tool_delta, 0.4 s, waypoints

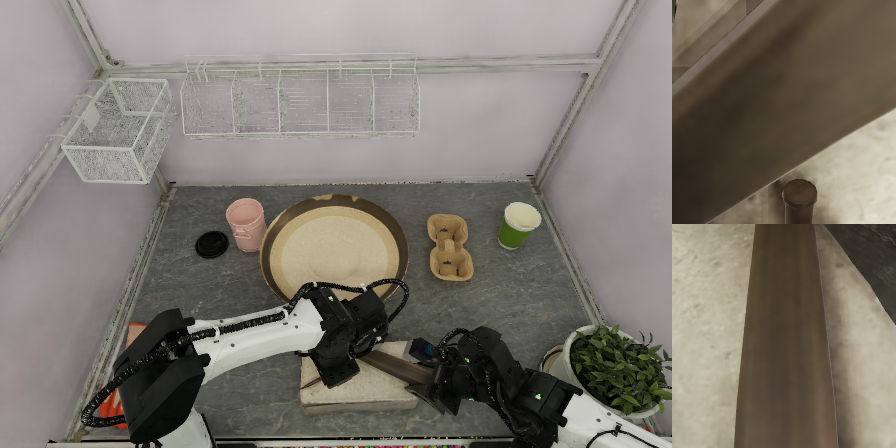R 142 788 255, -68 66 33, 43 0 90, 56. L -20 793 268, 1 100 1, 46 0 -89, 28. Camera 877, -1 78 63, 100 2 0

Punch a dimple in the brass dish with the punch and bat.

R491499500500496501501 L495499505499496500499
